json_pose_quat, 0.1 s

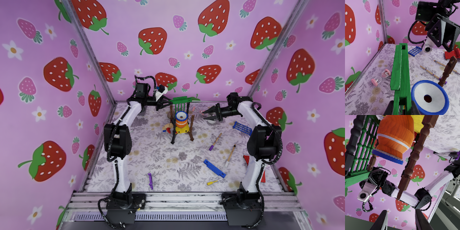R 395 -132 254, 1 96 -28, -92 -10 -38, 32. L 483 72 276, 16 -96 -25, -99 -17 -1, 18. Camera -124 55 882, 64 0 -77, 0 -100 -1
{"right": {"position": [0.395, -0.132, 0.254], "rotation": [0.502, -0.667, 0.443, 0.327], "gripper": 0.032}, "left": {"position": [0.483, 0.072, 0.276], "rotation": [0.394, 0.601, -0.511, 0.471], "gripper": 0.018}}

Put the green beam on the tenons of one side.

{"right": {"position": [0.395, -0.132, 0.255], "gripper": 0.033}, "left": {"position": [0.480, 0.074, 0.280], "rotation": [0.392, 0.605, -0.507, 0.472], "gripper": 0.000}}
